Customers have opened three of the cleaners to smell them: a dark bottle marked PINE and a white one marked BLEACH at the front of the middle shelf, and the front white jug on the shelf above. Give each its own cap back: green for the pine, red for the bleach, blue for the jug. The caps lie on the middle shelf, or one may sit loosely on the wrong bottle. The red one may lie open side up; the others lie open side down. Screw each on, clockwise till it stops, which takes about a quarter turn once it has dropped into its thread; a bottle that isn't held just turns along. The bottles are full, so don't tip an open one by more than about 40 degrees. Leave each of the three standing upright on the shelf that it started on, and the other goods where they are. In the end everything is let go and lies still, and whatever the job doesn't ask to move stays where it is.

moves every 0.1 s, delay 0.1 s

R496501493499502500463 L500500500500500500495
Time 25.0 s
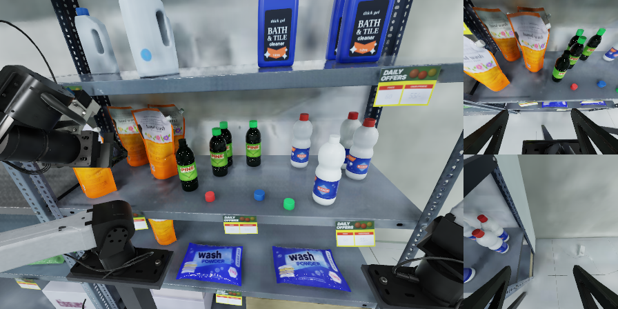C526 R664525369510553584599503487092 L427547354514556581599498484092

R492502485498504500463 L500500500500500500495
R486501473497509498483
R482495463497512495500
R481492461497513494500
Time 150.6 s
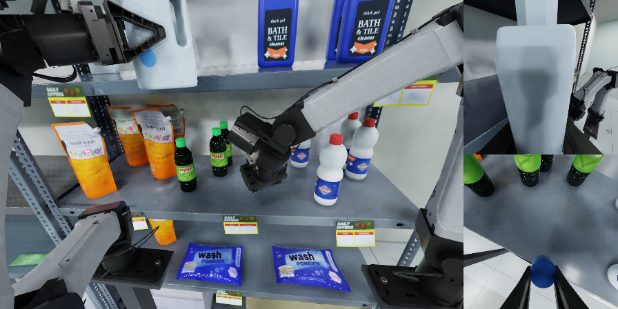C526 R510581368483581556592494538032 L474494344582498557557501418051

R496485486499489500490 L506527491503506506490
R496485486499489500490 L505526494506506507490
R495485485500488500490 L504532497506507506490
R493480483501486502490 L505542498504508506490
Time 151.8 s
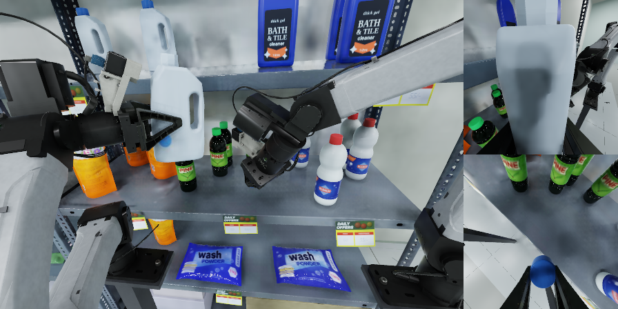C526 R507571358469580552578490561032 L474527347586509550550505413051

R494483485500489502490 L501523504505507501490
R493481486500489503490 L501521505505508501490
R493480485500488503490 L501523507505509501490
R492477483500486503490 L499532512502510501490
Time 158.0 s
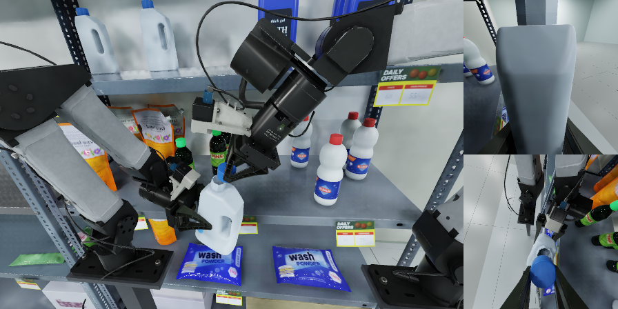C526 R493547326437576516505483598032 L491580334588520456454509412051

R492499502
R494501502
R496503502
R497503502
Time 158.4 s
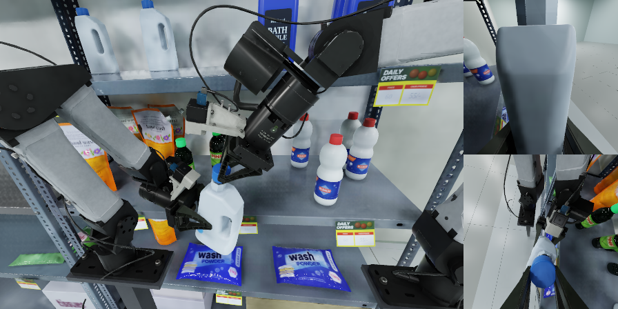C526 R491547326436575516505483598032 L491580334588520456454509412051

R499505502
R500506502
R500506501
R500506501
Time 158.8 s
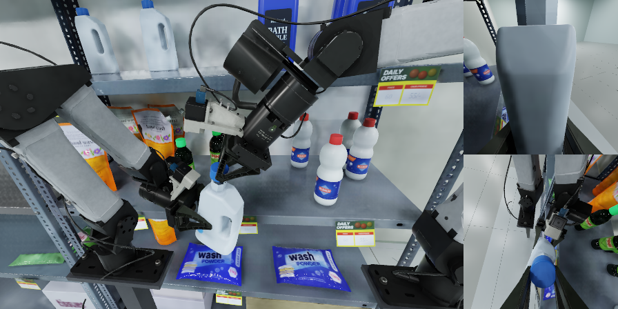C526 R490547326436575517505482598032 L491580334588520456454509412051

R500506501
R501507501
R502507501
R503507501
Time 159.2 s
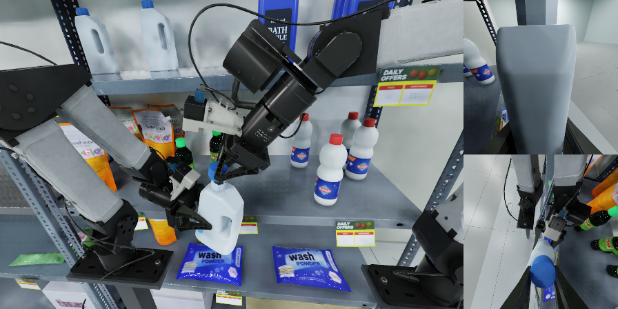C526 R490547326435574517505482598032 L491580334588520456454509412051

R502506501
R501503500
hold
hold
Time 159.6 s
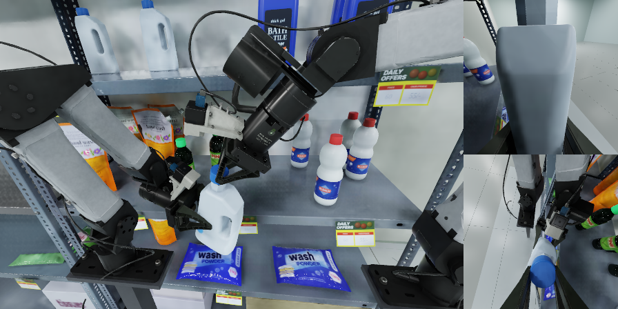C526 R490548326436575517505483598032 L491580334588520456454509412051

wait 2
R501502502
R501503503
R501502502
R501500502
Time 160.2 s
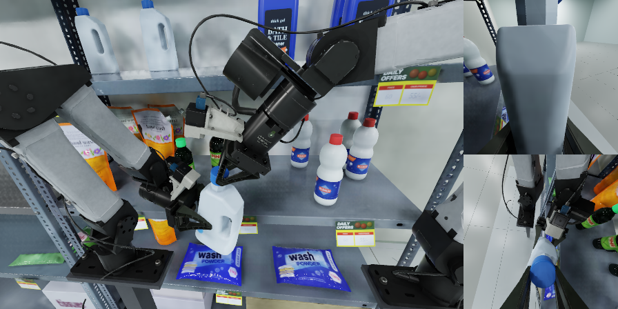C526 R490549326436575517505483598032 L491580334588520456454509412051

R501500502
hold
R501500502
R501501502
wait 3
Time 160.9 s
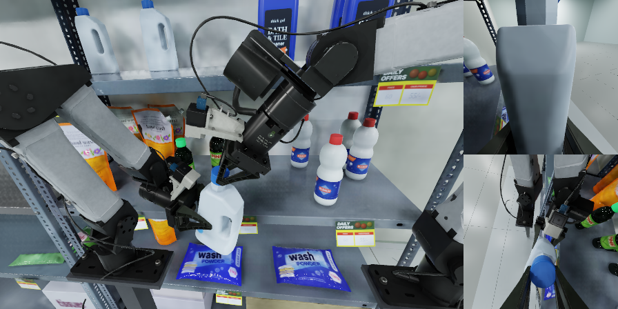C526 R490549327436575517506483598033 L491580334588520456454509412051

hold
R500501500
R500502500
R499504500
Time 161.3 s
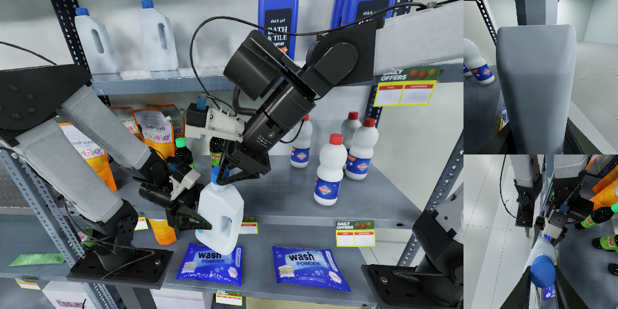C526 R490550327436575517506482598033 L491580334588520456454509412051

R499506501
R499507501
R499509501
R499507501
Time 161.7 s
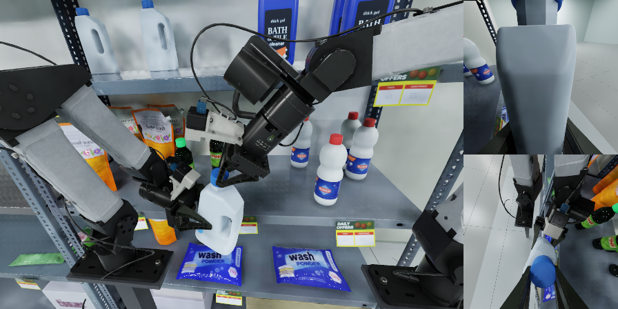C526 R490551328436574518506482598033 L491580334588520456454509412051

R500505500
R500503500
R500503500
R500502500
R500502500
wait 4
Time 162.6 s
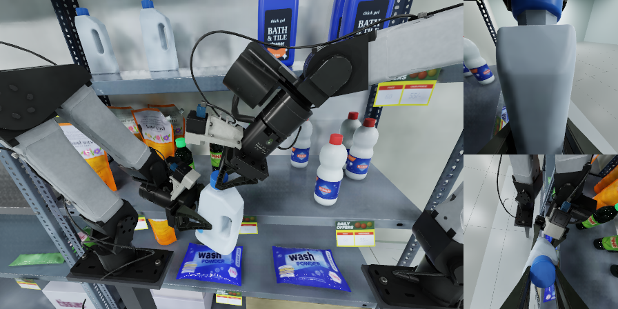C526 R490553328436575517506482598033 L491580334588520456454509412051

R500501500499500499516
R500500500499500499516
R501500500499501495514
R499497499500501493500
R495491500500502490500
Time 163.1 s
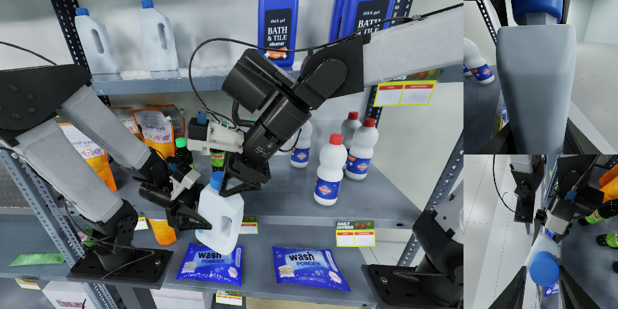C526 R492556328442580516505484599047 L491580334588520456454509412051

R492485502501503489500
R491484502502504487500
R490485502503505486500
R490486503503505486500
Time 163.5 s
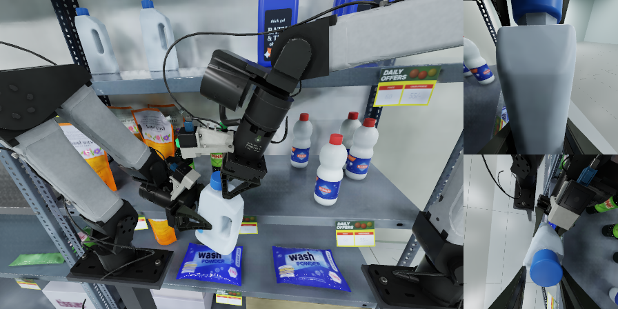C526 R493557327460591514503486599047 L491580334588520456454509412051

R490487504503506486500
R491488504503505489500
R490489503504505493500
R491489502508484494500
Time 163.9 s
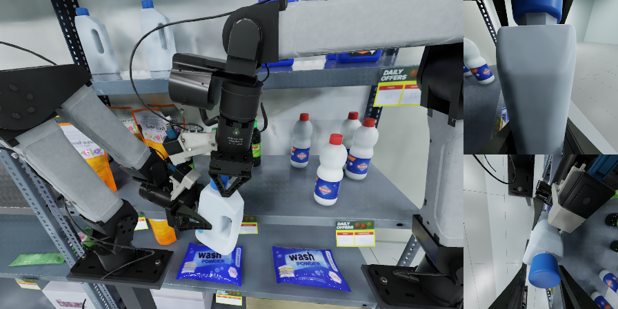C526 R493558328482597514504486599047 L491580334588520456454509412051

R492489502511463495500
R493489501514446493500
R494490500515437492500
R494490500515433491500
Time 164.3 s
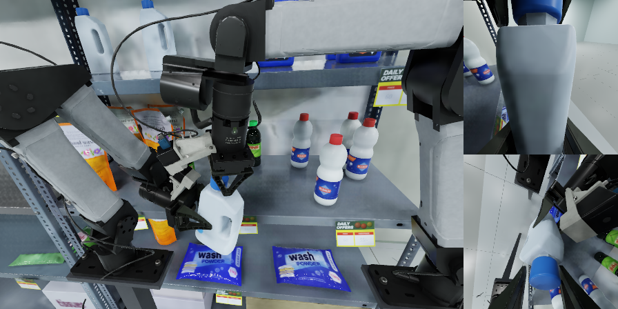C526 R493558328484598515471481594047 L491580334588520456454509412051

R494490500515430490500
R494490499515429490500
R495491499516429490500
R495492499516429489500
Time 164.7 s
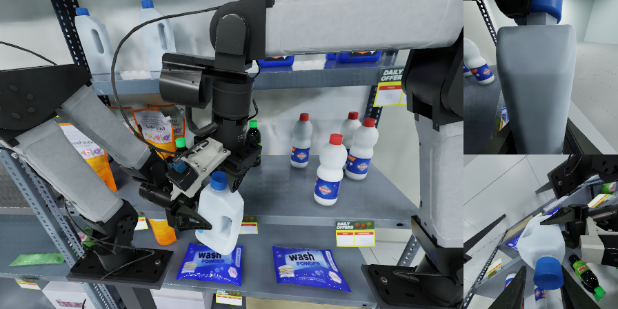C526 R496558328484598514414479546048 L491580334588520456454509412051

R495492499515428489500
R495493498511447493500
R496494498508467496500
R496494497505483498500
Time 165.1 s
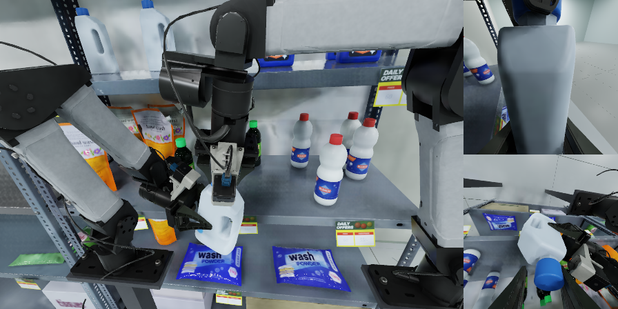C526 R498557329485598515401485496048 L491580334588520456454509412050

R497494497503491500500
R496494497502495501500
R497494497502496501500
R497494498502498501500
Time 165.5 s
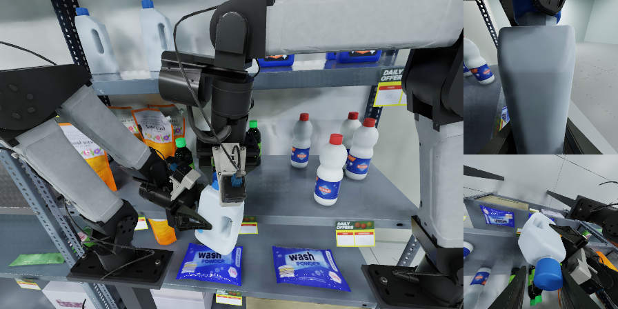C526 R498557329485598515402487486048 L491580334588520456454509412050

R497495499
R498496501
hold
hold
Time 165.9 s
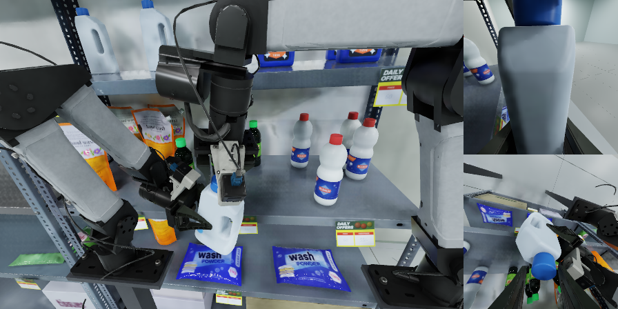C526 R497556329483597516402485484048 L491580334588520456454509412050

hold
hold
hold
R498503501500500500495
R495505502500500500495
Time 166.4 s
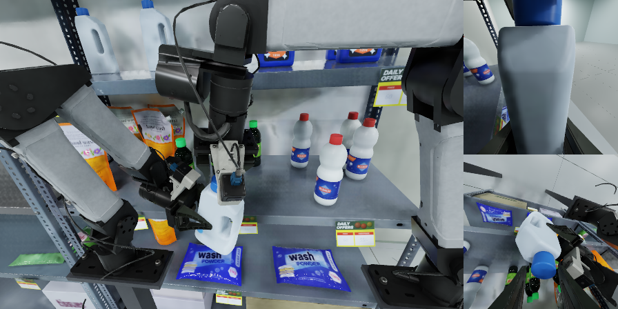C526 R497556329483597516402486484046 L491580334588520456454509412050

R497505501499500499494
R497503501500500500494
R498501501500500501494
R499499501500500501494
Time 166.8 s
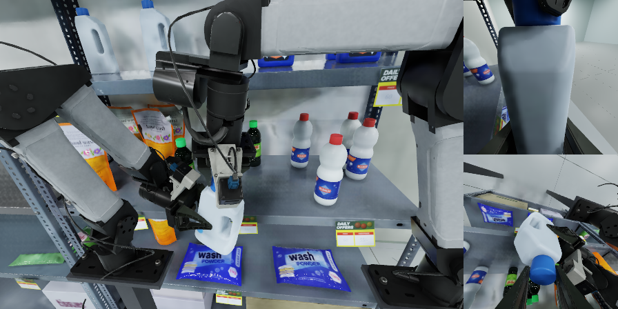C526 R496557329484597516402487484037 L491580334588520456454509412050

R499499501500500501494
R499499501500500501494
R499499500500500501495
R499499500500500501495
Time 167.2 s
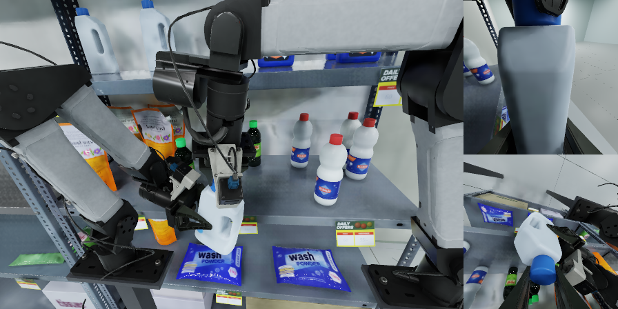C526 R496557329484597516402487484034 L491580334588520456454509412050

R499501500500500501507
R499503501
R499503500495523505500
R499503500491545509500
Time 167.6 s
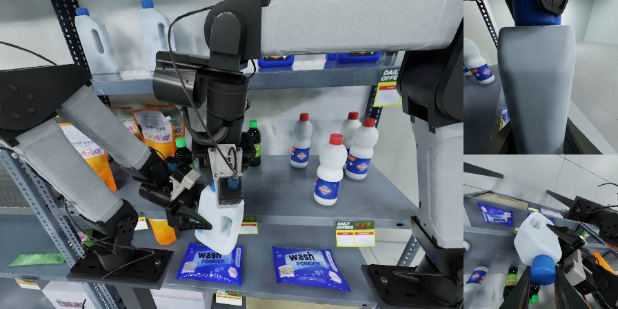C526 R496557329484597516402486487034 L491580334588520456454509412050

R499503500488564513500
R499503500486574515500
R499503500485578516500
R499504500484581516500
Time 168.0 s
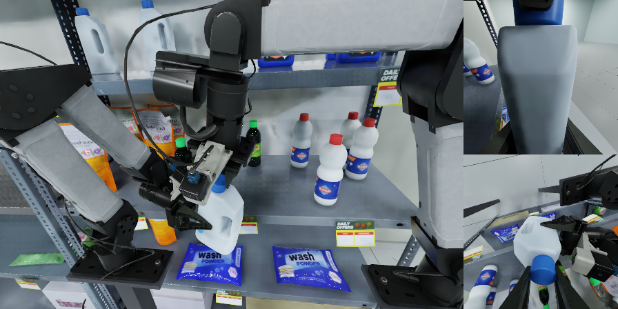C526 R494557328483597516411478540034 L491580334588520456454509412050

R499504500484582516500
R499503500484583516500
R499503501484584516500
R500503501484585516500
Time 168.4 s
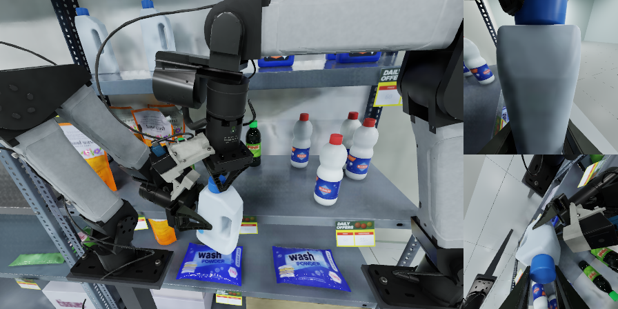C526 R490557328482597518476478595033 L491580335588521457454509412050

R499503501483586517500
R500503502483587517500
R501502502488565512500
R503502502492542507500
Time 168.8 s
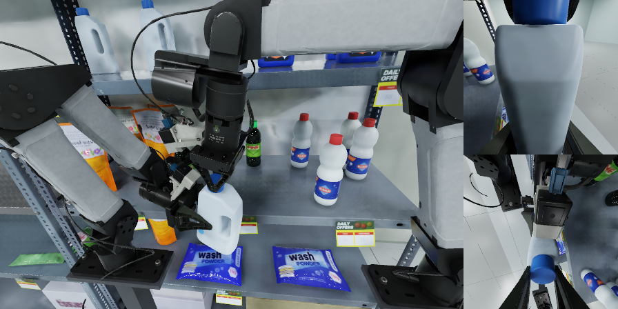C526 R487556330481596518549493587034 L491580334588520456454509412050

R504495501496524503500
R506488500498516502500
R505488500499511501500
R503490501500508501500
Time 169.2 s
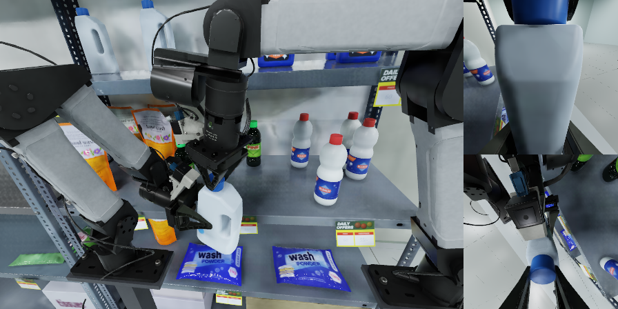C526 R487554331481596519563497578034 L491579334588518456454509412050

R504493501500506501500 L499503500
R505494501500505501500 L499504500
R505494501500504501500 L499504500
R506494500500504500500 L500504500
